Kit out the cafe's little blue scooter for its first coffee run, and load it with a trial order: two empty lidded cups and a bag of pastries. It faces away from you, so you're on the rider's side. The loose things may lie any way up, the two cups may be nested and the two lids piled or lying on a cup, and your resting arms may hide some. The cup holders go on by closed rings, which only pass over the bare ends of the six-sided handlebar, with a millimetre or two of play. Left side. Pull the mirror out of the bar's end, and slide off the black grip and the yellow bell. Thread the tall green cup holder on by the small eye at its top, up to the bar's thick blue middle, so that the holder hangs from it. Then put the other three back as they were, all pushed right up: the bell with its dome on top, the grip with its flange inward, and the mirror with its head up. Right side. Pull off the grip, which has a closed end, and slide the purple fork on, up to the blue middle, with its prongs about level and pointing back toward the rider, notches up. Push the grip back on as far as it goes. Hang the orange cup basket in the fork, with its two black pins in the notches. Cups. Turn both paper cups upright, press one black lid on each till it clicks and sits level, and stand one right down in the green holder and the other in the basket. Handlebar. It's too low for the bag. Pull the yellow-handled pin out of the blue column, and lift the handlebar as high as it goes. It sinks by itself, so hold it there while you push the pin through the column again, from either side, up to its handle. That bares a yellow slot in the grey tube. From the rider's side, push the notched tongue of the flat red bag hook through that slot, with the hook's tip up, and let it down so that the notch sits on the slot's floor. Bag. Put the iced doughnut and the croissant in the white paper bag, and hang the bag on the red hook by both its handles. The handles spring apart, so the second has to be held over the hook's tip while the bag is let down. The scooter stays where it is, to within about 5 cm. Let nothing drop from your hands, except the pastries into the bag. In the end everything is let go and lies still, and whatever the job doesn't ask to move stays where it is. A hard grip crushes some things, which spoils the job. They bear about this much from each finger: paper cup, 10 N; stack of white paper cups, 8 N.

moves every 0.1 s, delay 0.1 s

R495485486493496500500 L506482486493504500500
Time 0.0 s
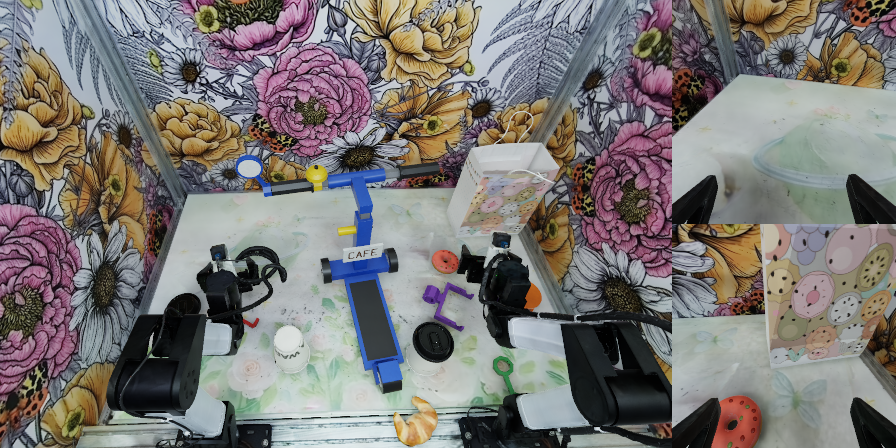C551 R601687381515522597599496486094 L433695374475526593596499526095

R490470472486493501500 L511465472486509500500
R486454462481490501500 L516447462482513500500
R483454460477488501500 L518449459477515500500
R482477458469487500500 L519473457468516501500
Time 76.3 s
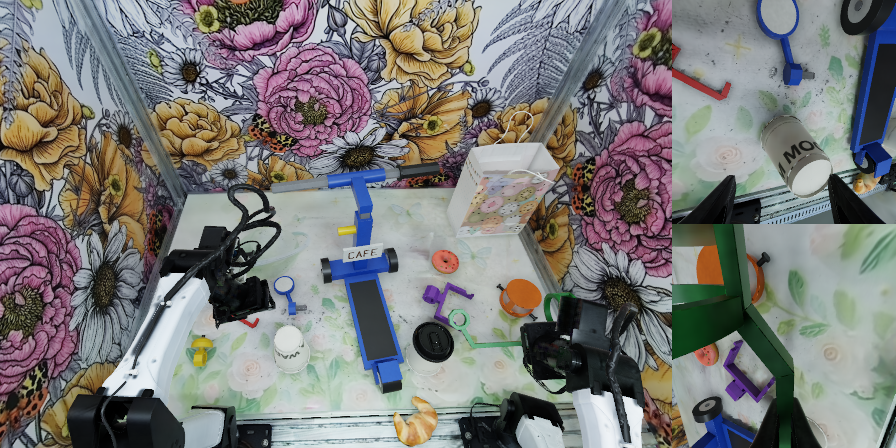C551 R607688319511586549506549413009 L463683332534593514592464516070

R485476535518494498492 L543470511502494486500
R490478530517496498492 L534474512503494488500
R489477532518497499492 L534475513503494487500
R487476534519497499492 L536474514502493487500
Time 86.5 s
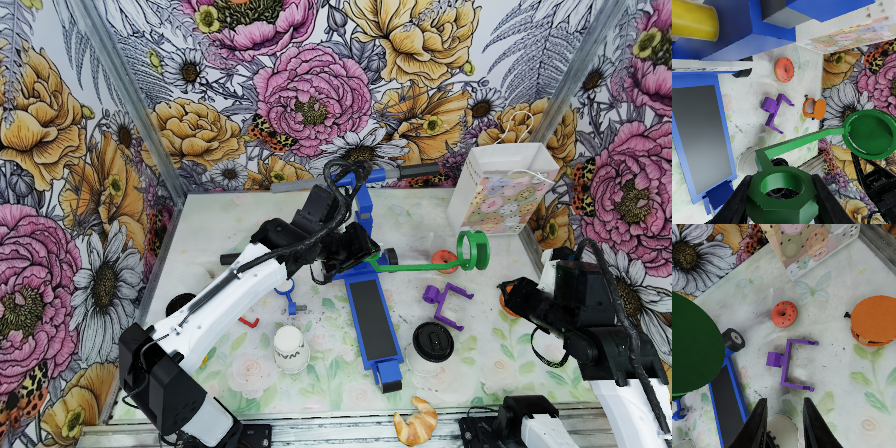C551 R595663336497569572590534471026 L521656353563570533574433501043

R523503486485485477500 L475512512512517524490
R524502486485486477500 L473510512511518524490
R524501487485486478500 L472510512511518524490
R516501489488490484500 L469510512510518524490
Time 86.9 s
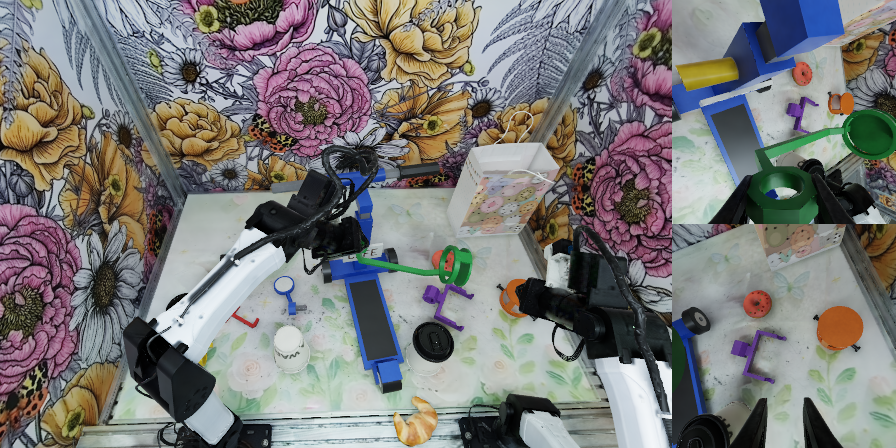C551 R603663335504577564598510481026 L514653357555576535584449480043

R510502490492494490500 L467509512509518525490
R504501491494497494500 L465508511509519525490
R503500493496499497500 L464508511508519525490
R502499494497501498500 L462509510507519525490
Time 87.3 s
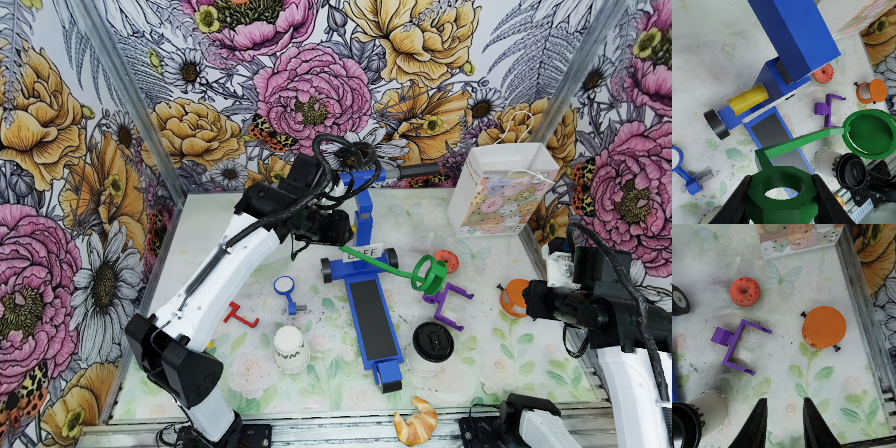C551 R605664333507580560599501486026 L505649361545581539587470461043

R502498494498502499500 L461509510507519525490
R502499496 L460508509506519526490
R501500497 L459508509506519526490
L459507509505519526490
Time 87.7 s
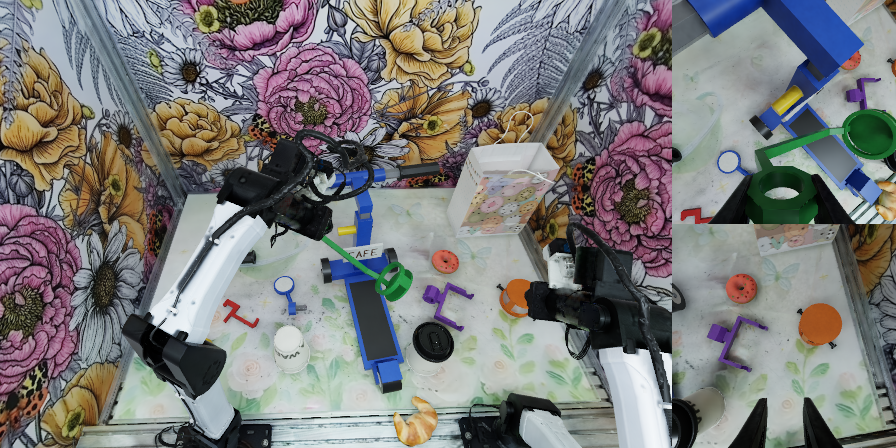C551 R605663332509580559599500486026 L493645365534584543583494445043

L458509509504519526490
L459509510504519526490
L459510510503519526490
L460511511503519526490
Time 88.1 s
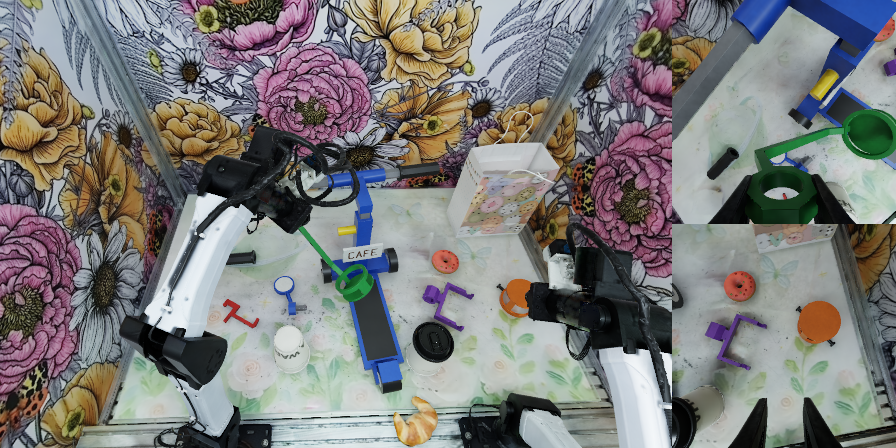C551 R606664332509581558599499485026 L481641369524585548572518433043

L461511512503519526490
L462512514502519526490
L464512516503519526490
L466513519503519526490
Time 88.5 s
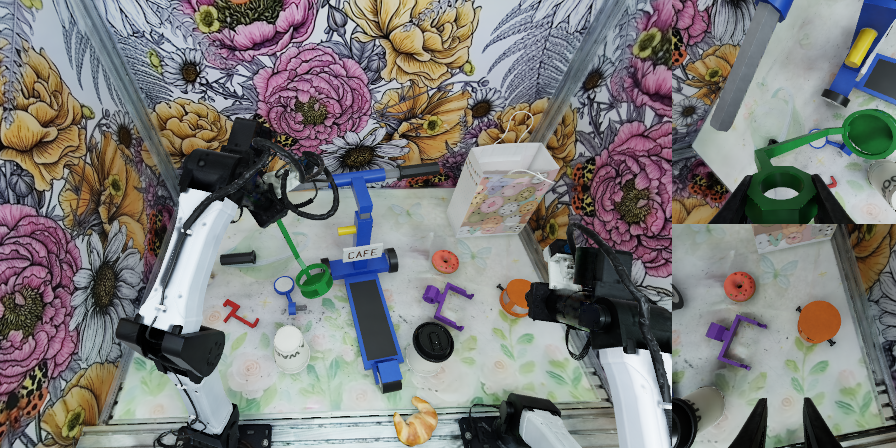C551 R606663332509581558599500485026 L470639373513584553554539425043

L468514520503519526490
L471515525504519525490
L474516529504518525490
L477521532504518525490
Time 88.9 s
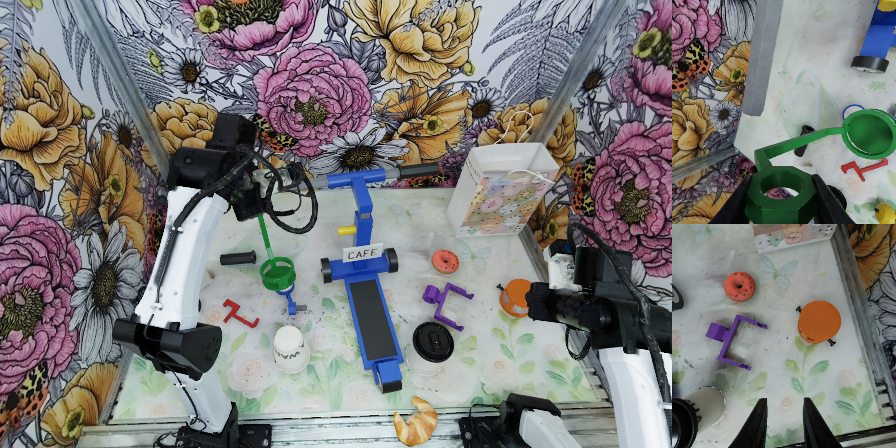C551 R606663332509581558599500485026 L461637378505581559531555422043

L480525534504518525490
L483529535504518524490
L486525533505516522490
L489519529505513519490
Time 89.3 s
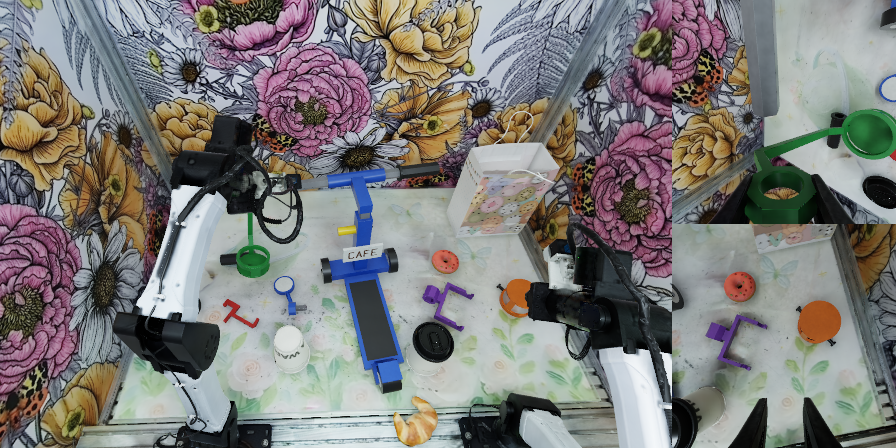C551 R606663332509581558599500485026 L457642386500578562505562422043

L496513523504510514490
L501510517503506510490
L503512513501504508490
L504516510498502507490
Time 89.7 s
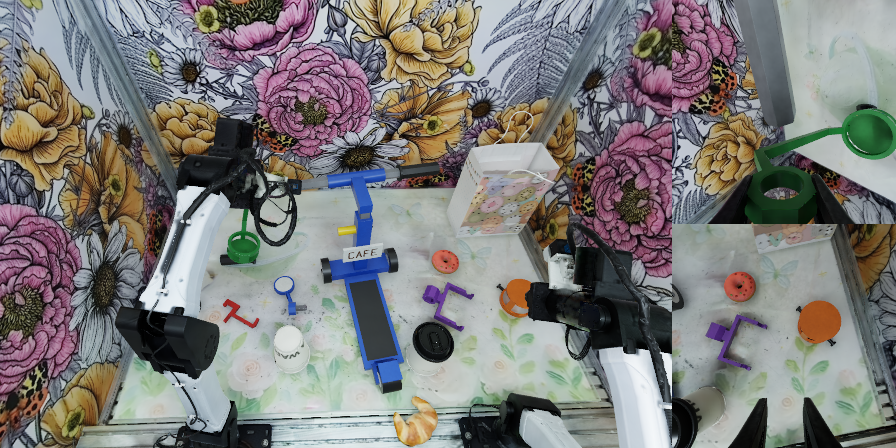C551 R606663332509581558599500485026 L457641391498573568494568427043

L506518509497502506490
L507519509497502506490
L507520511497502506490
L504520510496501506490
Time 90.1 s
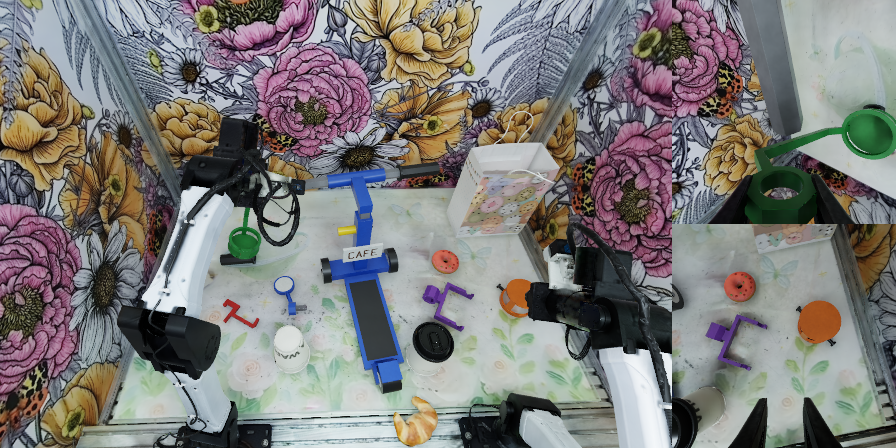C551 R606663332509581558599500485026 L459641392498572570491569428043

L502521509495500505490
L499521507495500505490
L499517506496500504490
L499515505496500504490
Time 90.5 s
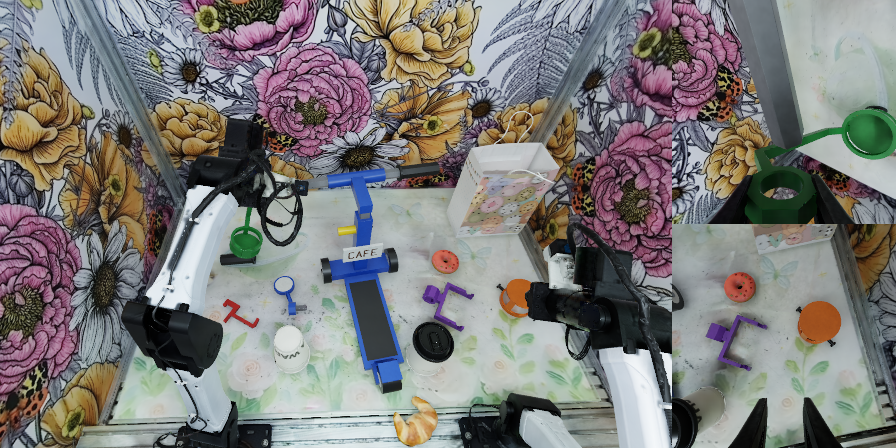C551 R606663332509581559599500485026 L460642393498572569490568428043

L499515505496500504490
L499514505497500503490
L499510503498500502490
L499504500
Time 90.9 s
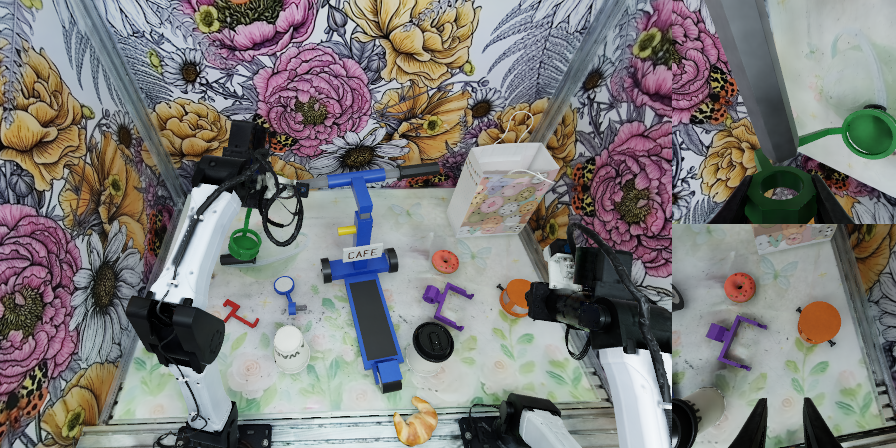C551 R606663332509580559599500485026 L460646394496574567488566426043

L500503500
L500503499
L500503499
L500502499
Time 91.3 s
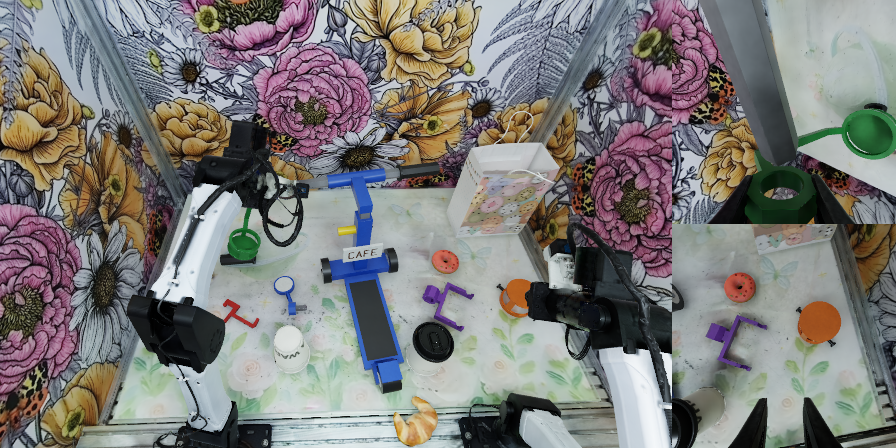C551 R606663332509580559599500485026 L459646394495574567488566426043

hold
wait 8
L503499501
L506499502
L509499503
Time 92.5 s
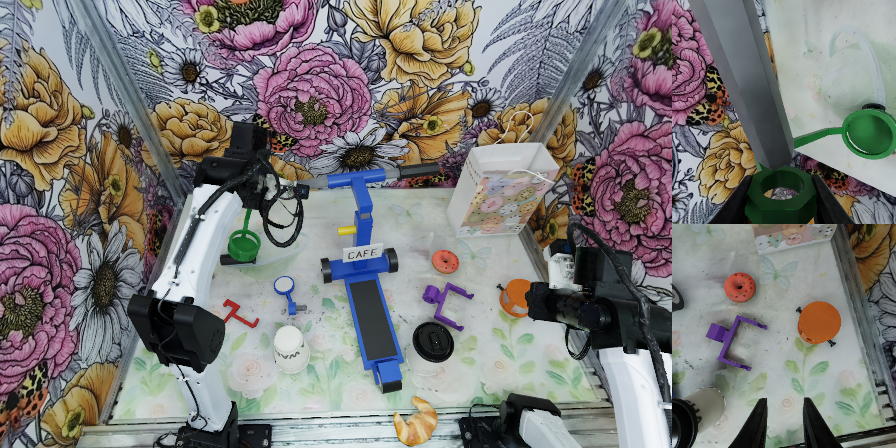C551 R606663332509580559599500485026 L460647394496575567487566426043

L509499504
L508499505
L507501505
L504502504
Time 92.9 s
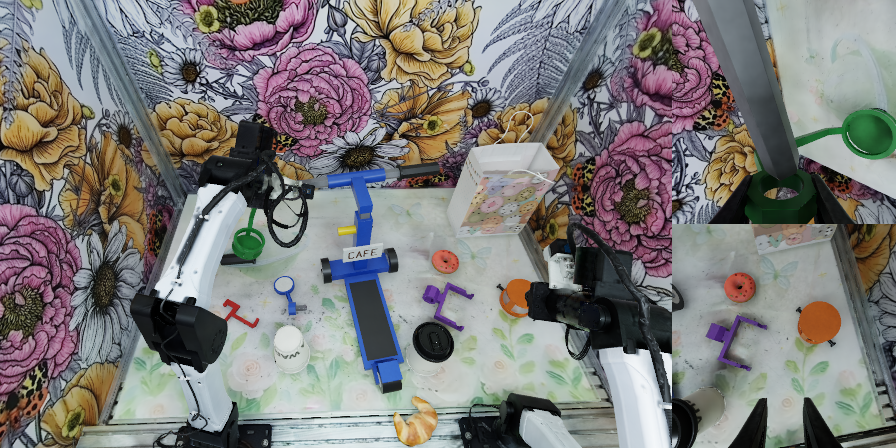C551 R606663332509580559599500485026 L463646395497574568486567427043

L502503503
L500502503
L499502503
L499502503
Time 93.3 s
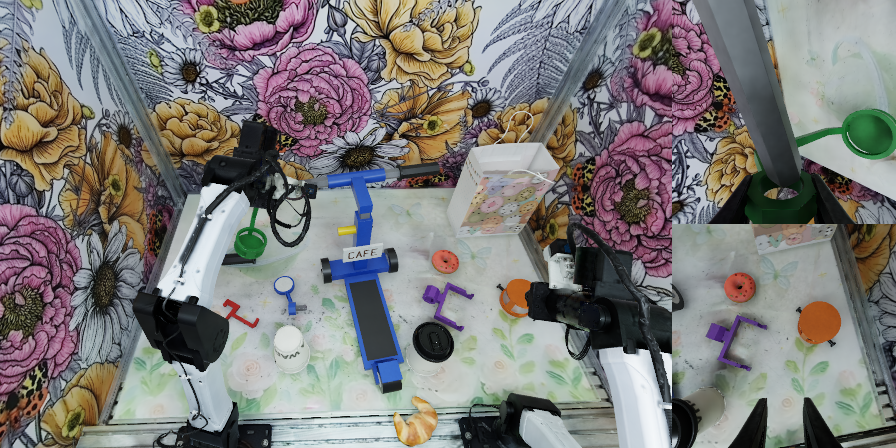C551 R606663332509580559599500485026 L464646395497574568486567427043

L499503502
L499503501
L499503500
hold
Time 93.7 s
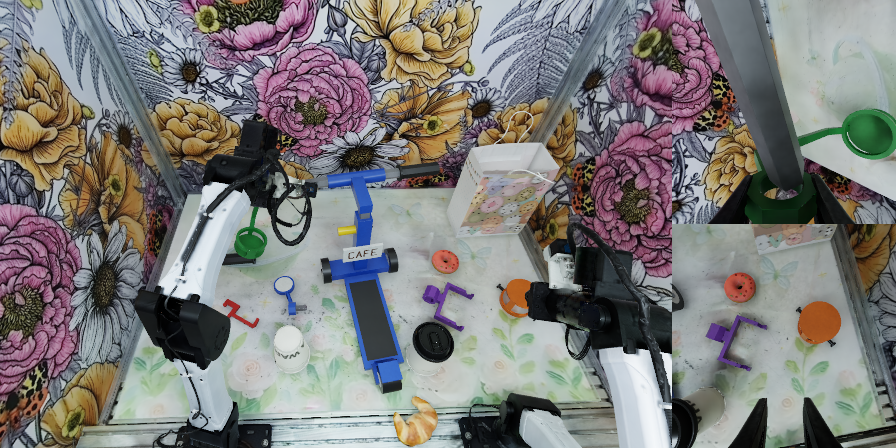C551 R606663332509580559599500485026 L464646395496574567487566426043

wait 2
L500502500
L500504500
L500507500500501498490
L501510500500501496490
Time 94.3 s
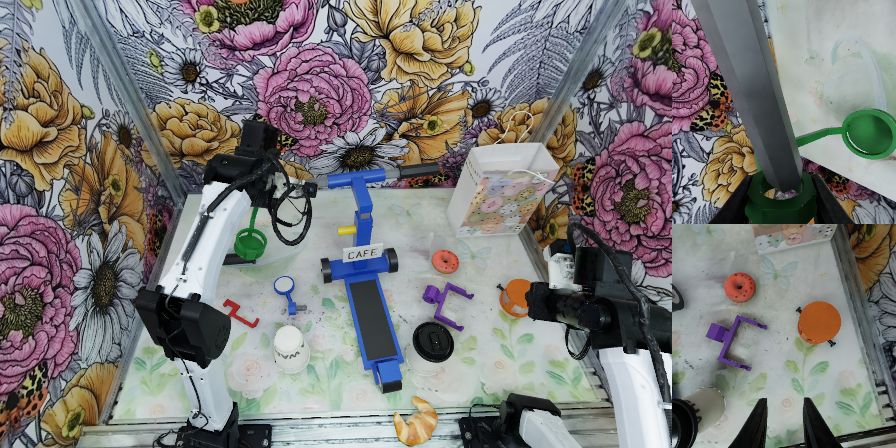C551 R606663332509580559599500485026 L464647396495575566488565425043

L501510499501501495490
L502507499501501495490
L503507499500502496490
L503507498498502497490
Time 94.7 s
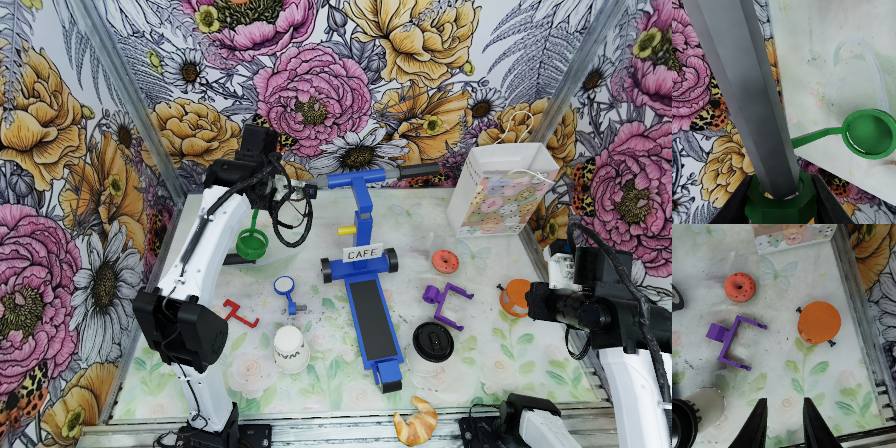C551 R606663332509580559599500485026 L464648396496573568489567427043

L503508498498502497490
L502507498498502497490
L503508498498502497490
L503507498498502498490
L502507498498502498490
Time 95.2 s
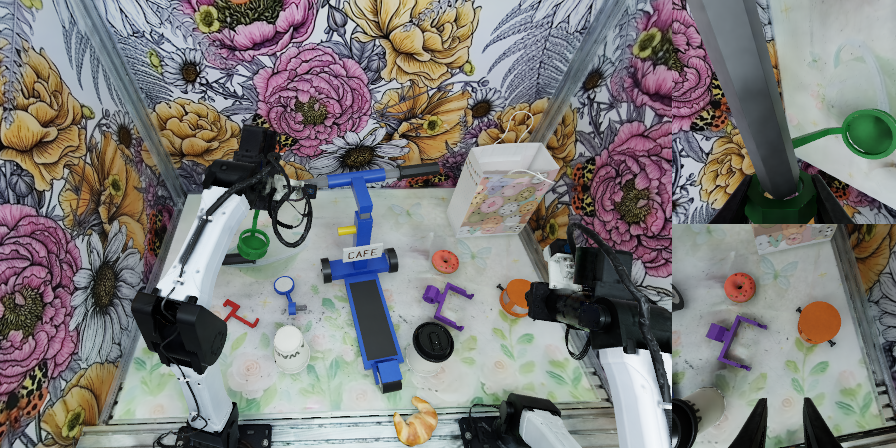C551 R606663332509580559599500485026 L464648396498573569490568427043

L502507498
L502507498
L502507498
L502507498
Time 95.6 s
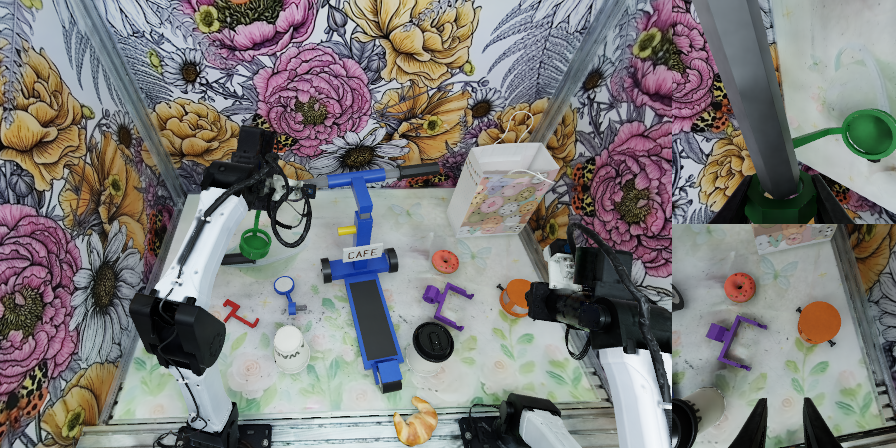C551 R606663332509580559599500485026 L464648396499572569491569428043

L501507498
L501507498498500495490
L502506498499500489490
L508506498500502485490
L512505498500503482490
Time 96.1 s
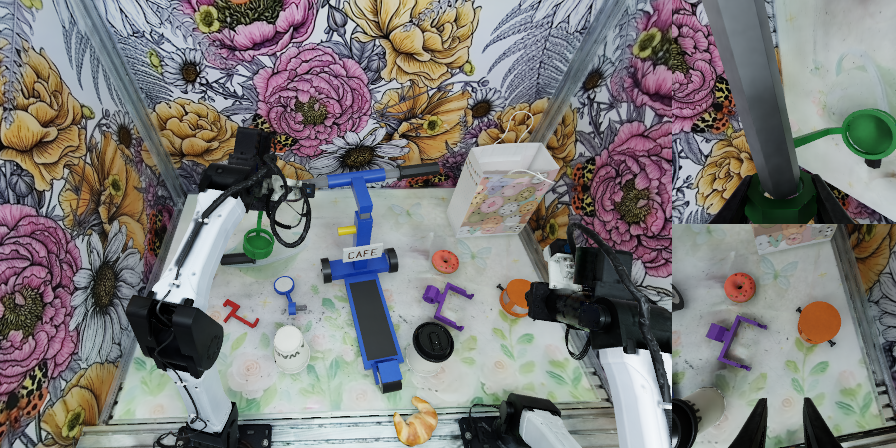C551 R606663332509580559599500485026 L464648396505571570496570429043

L517502499500504481490
L520500500501505481490
L518500500500504486490
L521498500501505488490
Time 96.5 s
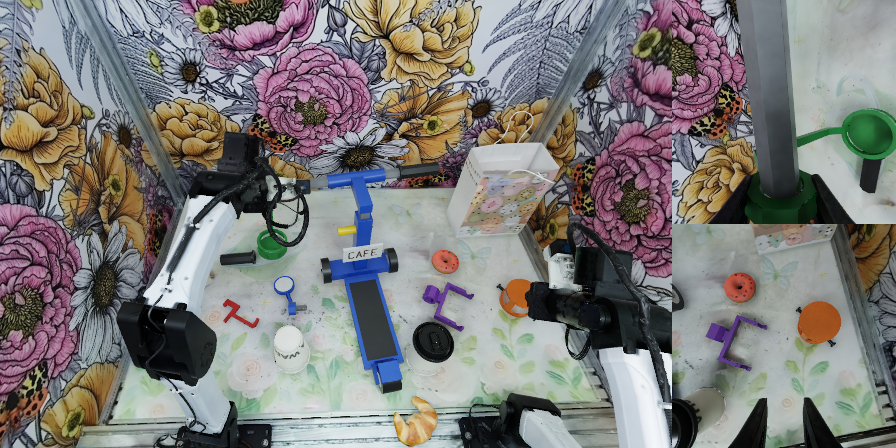C551 R606663332509580559599500485026 L465648395516568571507571430043

L521497501501505489490
L519496501501503491490
L515496500501502493490
L514495500501501495490
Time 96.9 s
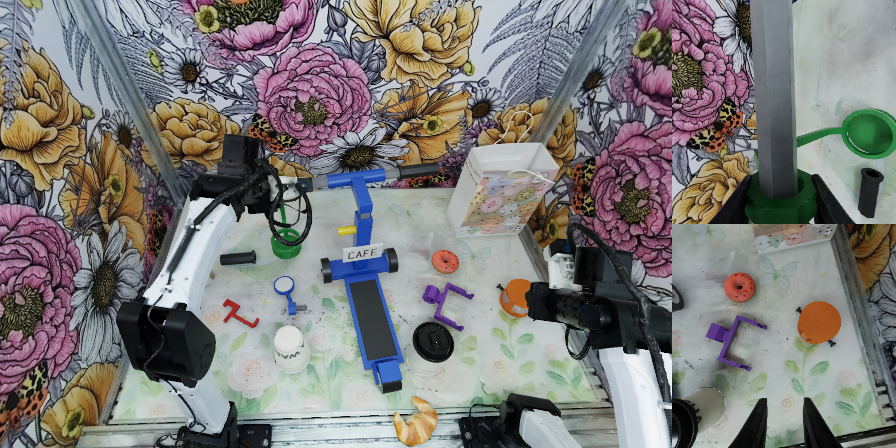C551 R606663332509580559599500485026 L470649396525566571511571431043

L514495501501501497490
L513494501
L511495501
L508495500
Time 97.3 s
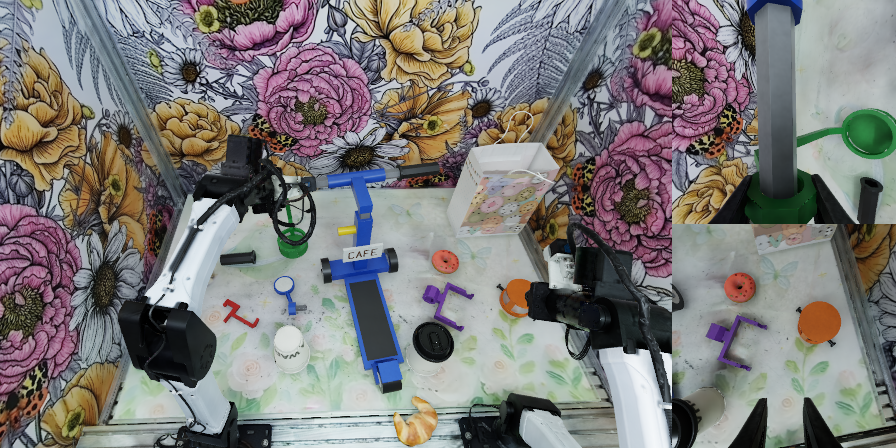C551 R606663332509580559599500485026 L472648396527565571512571431043

L506495500
L505495500
L505495500
L505495500
L504495500
L503495500
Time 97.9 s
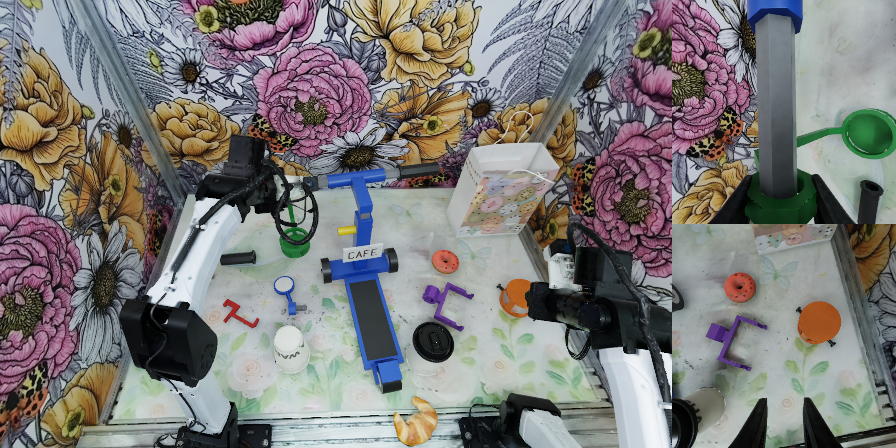C551 R606663332509580559599500485026 L474648397527565571512571431043

L500495499
L499495499
L499495499
L499495499
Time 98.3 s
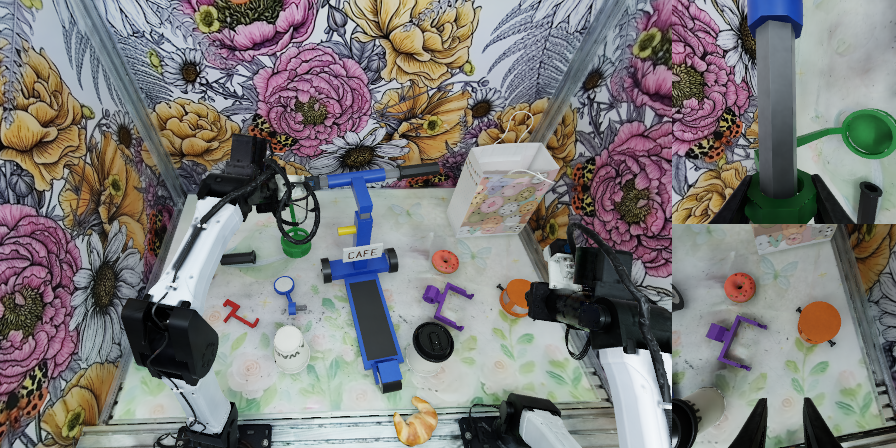C551 R606663332509580559599500485026 L474648397527565571512571430043

L499495499
L499495499
L499495499
L506496499502501499490
L513497499
L521497500
L528497500502503498490
L538497502501504497490
L545497503501505497490
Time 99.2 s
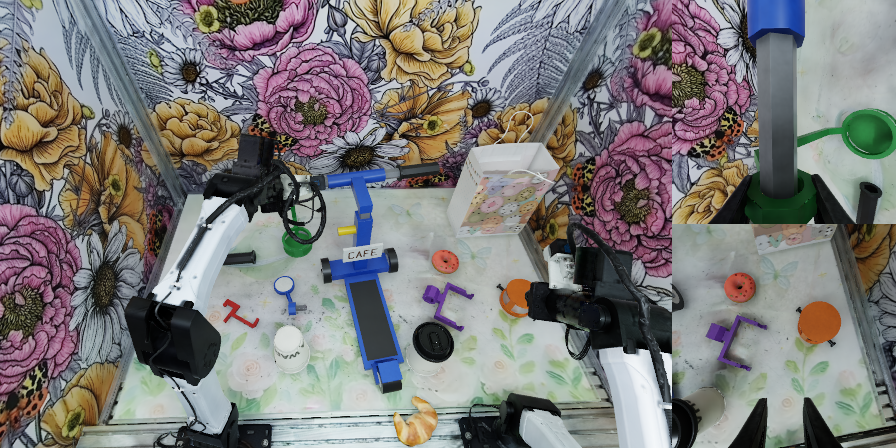C551 R606663332509580559599500485026 L478648397525565572512572431043

L548498503501504497490
L545498503501503497490
L533498501500502497490
L531498500500503497490
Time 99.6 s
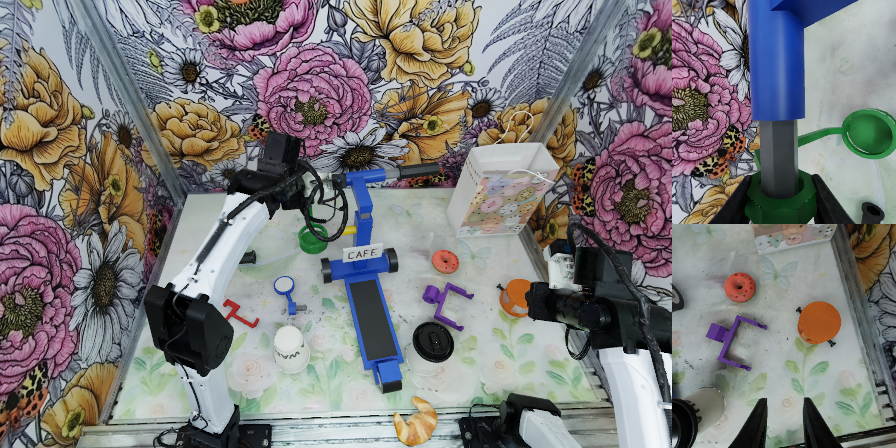C551 R606663332509580559599500485026 L489648400526564572511572432043

L528498500500503497490
L529498500500503497490
L528498500500503497490
L526498499501503497490
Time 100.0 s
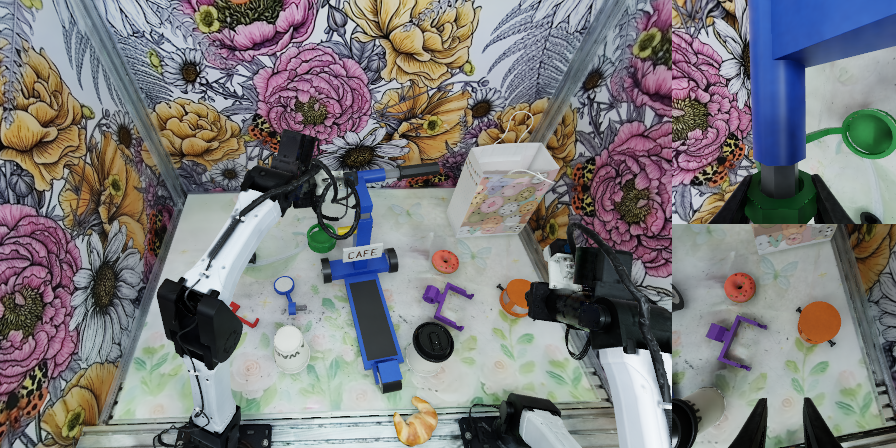C551 R606663332509580559599500485026 L494648401525565572512572431043

L523498499501504497490
L522498499501504497490
L524498499501505497490
L525498499501505496490
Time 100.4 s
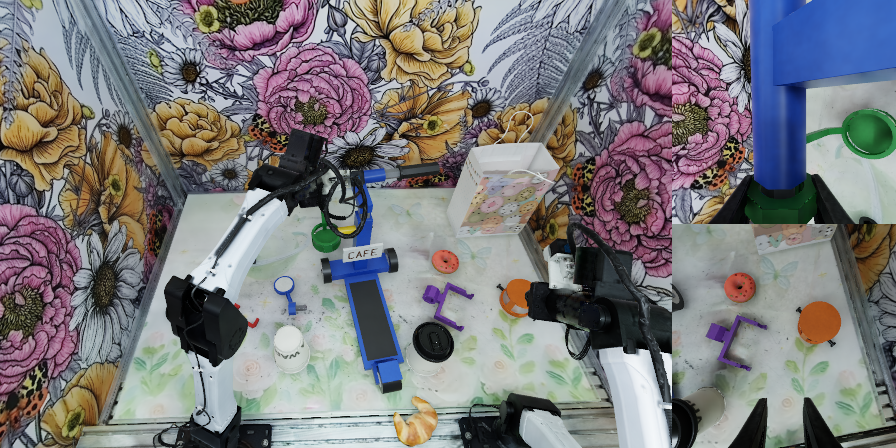C551 R606663332509580559599500485026 L497648401525565572512572432043

L523498498501505496490
L522498498501505496490
L521498498501506496490
L521498498501506496490
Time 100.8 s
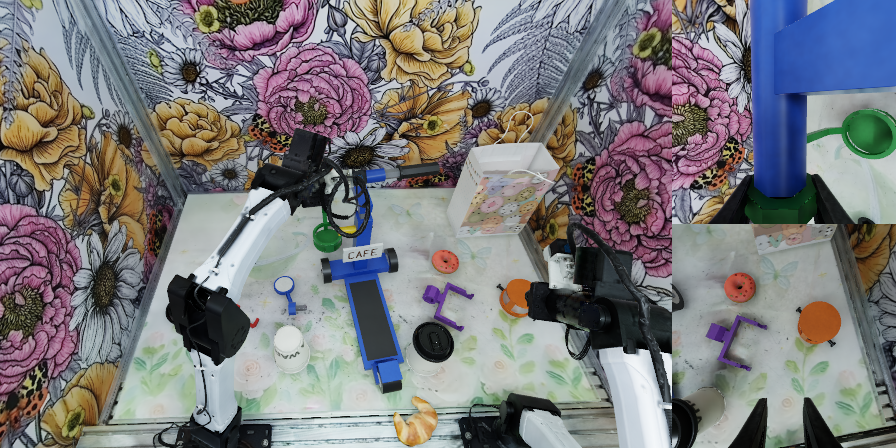C551 R606663332509580559599500485026 L497648401524565572513572431043

L521498498501506496490
L521498498501506496490
L521498498501506496490
L520498498502506496490
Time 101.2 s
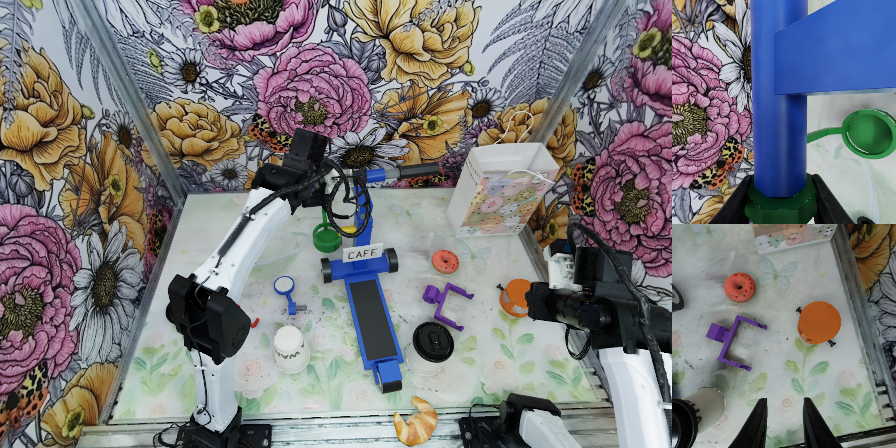C551 R606663332509580559599500485026 L497648401523565572513571431043

L520498498502506496490
L515499499501505497490
L509499499501503498490
L509499499501503498535
L510499499501503498535
L506499501501502499523
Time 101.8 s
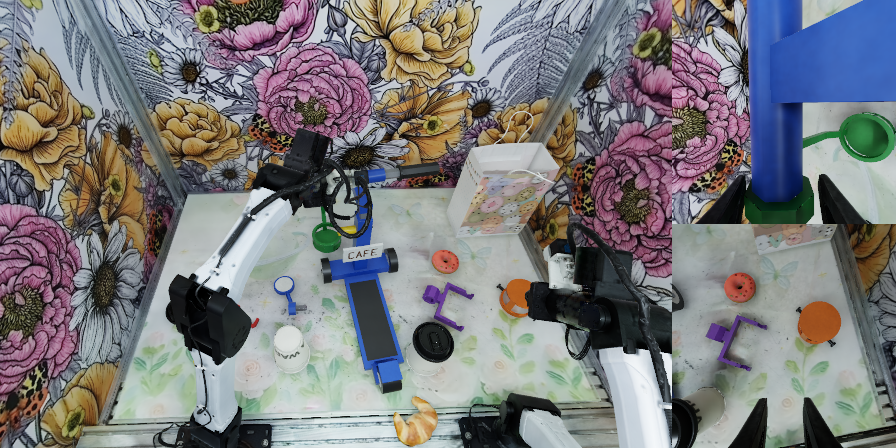C551 R606663332509580559599500485026 L503648399529565570510570430076

L489499509502497500500
L481499513502494501500
L478501514502493502500
L476495505501492503500
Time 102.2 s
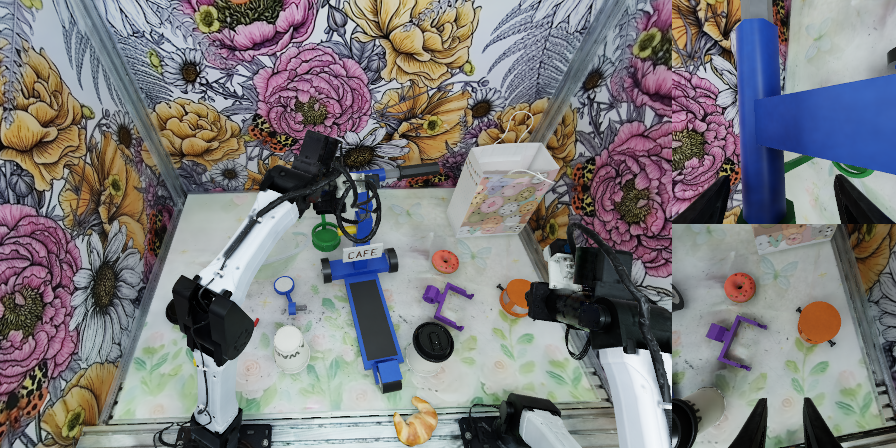C551 R606663332509580559599500485026 L505647398532565569510570430077

L477488494501492504500
L480484477498492503500
L480479463495491501500
L482477464496492499500
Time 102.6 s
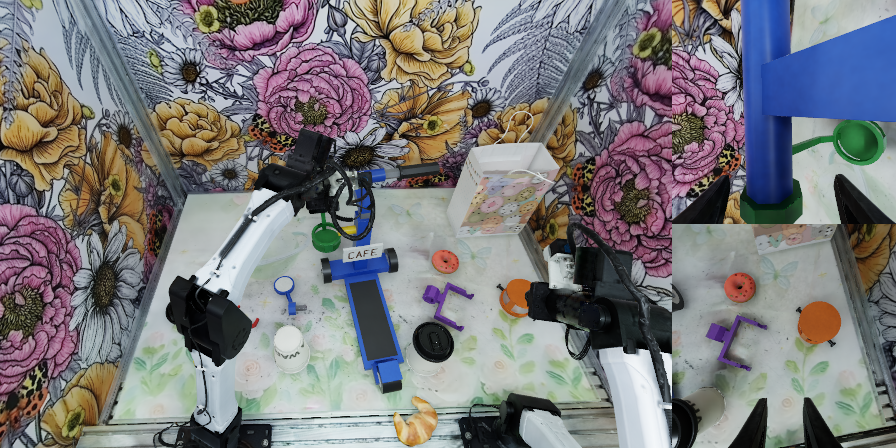C551 R606663332509580559599500485026 L499646396525567570514569429077

L477490464493489498500
L472506466490486497500
L471519469487486498500
L468524469486485498500
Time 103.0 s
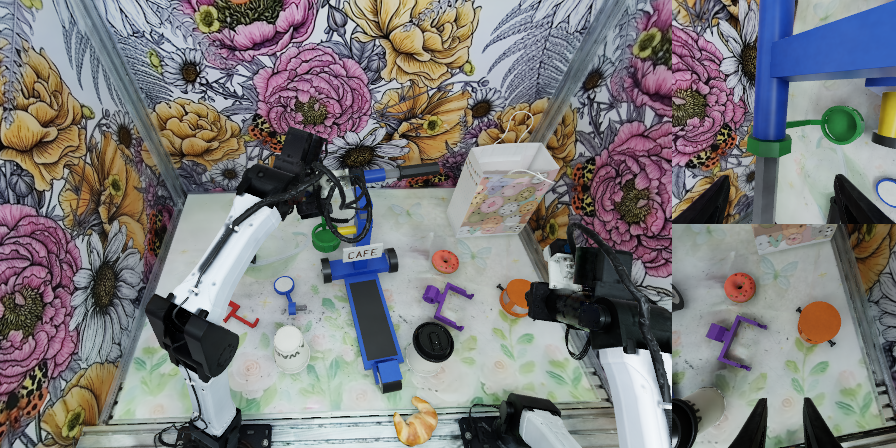C551 R606663332509580559599500485026 L494643387522569569523564427077

L465523470487484498500
L463522472488484498500
L461520471488483497500
L461521471488483497500
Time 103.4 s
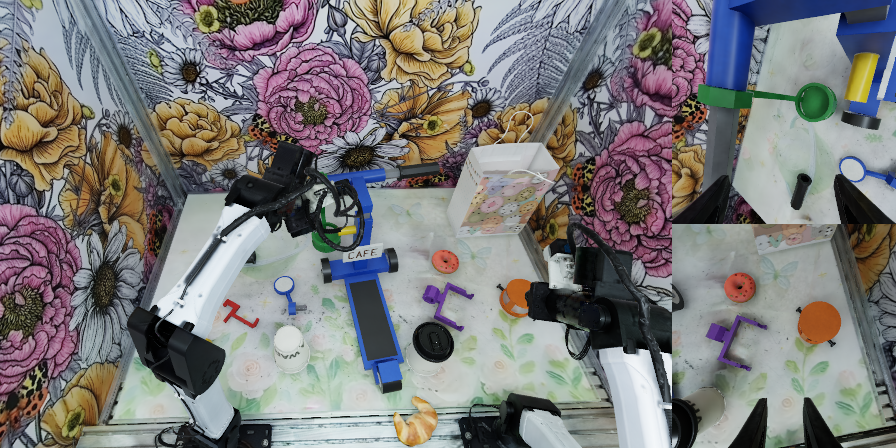C551 R606663332509580559599500485026 L485649379516576563536555425077

L463522471488484497500
L463524470488484498500
L463525469488483497500
L464525470488484498500
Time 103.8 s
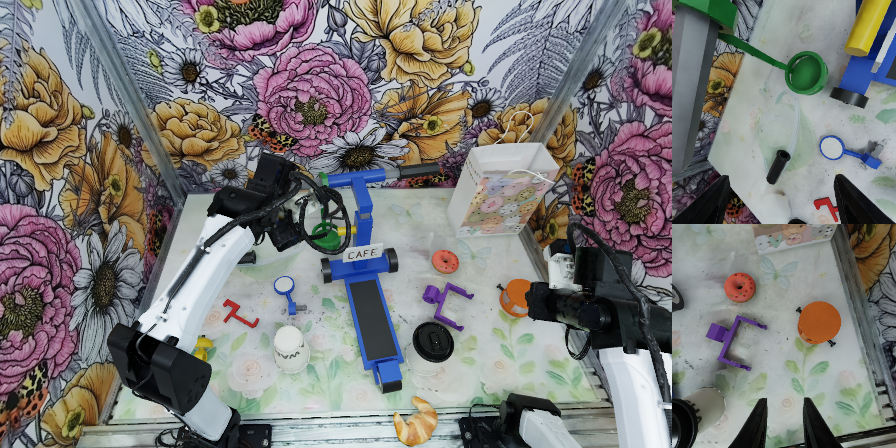C551 R606663332509580559599500485026 L474655372509582557550546426077

L464526470488484497500
L465527470488484497500
L467528469488485497500
L467528468488484497500
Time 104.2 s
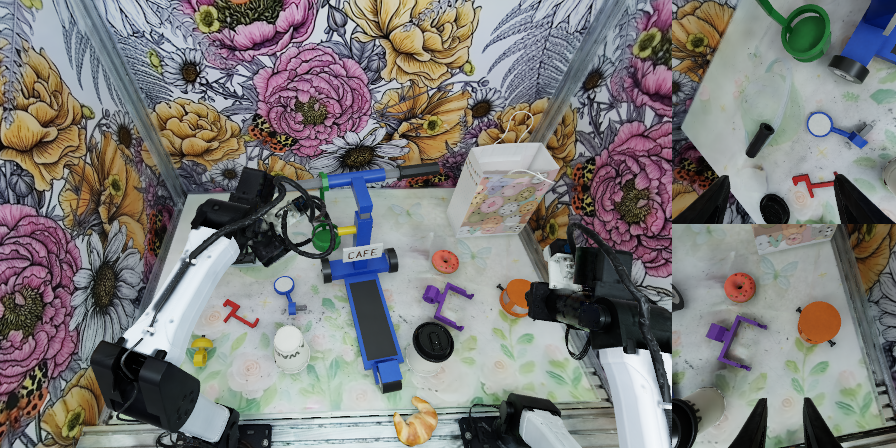C551 R606663332509580559599500485026 L464663365503587550563537432077

L468528468488484497500
L469527469489485497500
L469528469489484497505
L469529468488484496505
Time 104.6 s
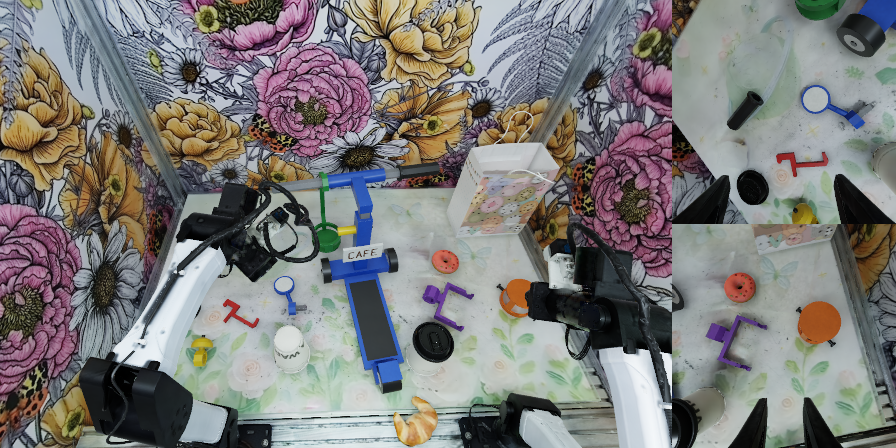C551 R606663332509580559599500485026 L454670358499590543575529441079

L473528470488485497500
L473528469488485497500
L473530467488484496500
L475527468488485497500
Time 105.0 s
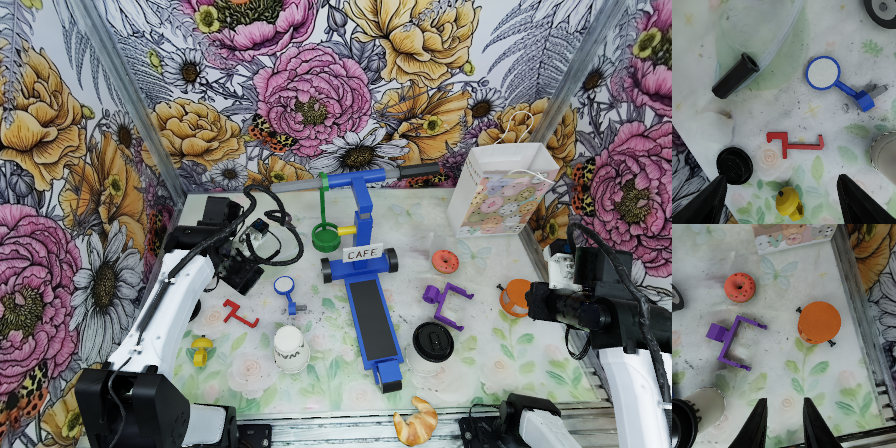C551 R606663332509580559599500485026 L445678351496594534585521452081

L475527468488484497500
L476528468488484496500
L478527468488486496500
L478527467488485496500
